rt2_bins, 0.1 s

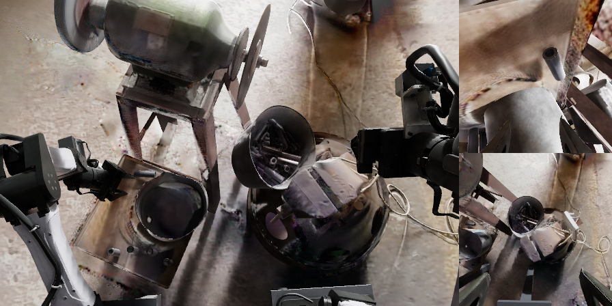R 274 -276 600, 51 1 -86, 1 -100 -1, 92. L 361 256 85, 6 -53 -85, 79 -49 36, 48. Camera 96 -9 1099, 33 -4 -94, -6 -100 2

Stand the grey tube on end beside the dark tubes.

0 128 128 128 128 128 128 0 137 125 125 130 145 145 122
